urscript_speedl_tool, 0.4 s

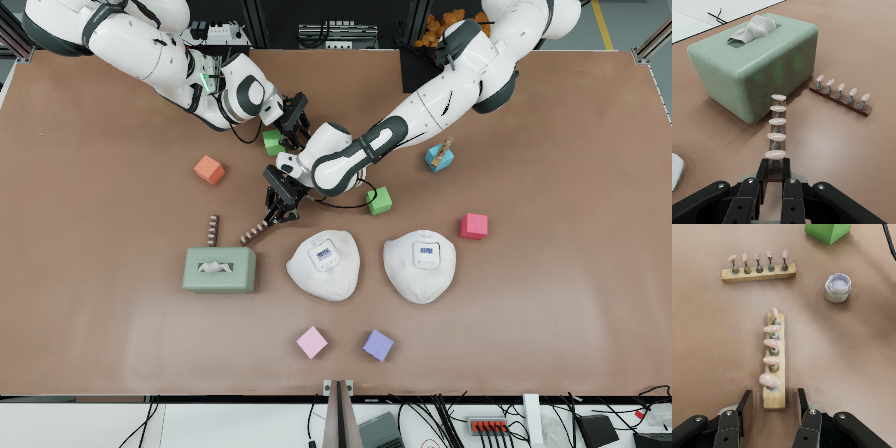R -99 1045 643, 53 81 -24, -43 1 -90, 46. L -200 1008 356, -60 63 -50, -62 3 78, 17. Camera 1065, 0 95 32, 100 0 0

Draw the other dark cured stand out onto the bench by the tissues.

speedl(in_tool([0.000, 0.000, 0.000, 0.00, 0.00, 0.00]), a=5) # right
rq_move(124) # right
speedl(in_tool([-0.012, 0.003, 0.022, -0.01, 0.00, 0.01]), a=5) # left
rq_move(254) # left
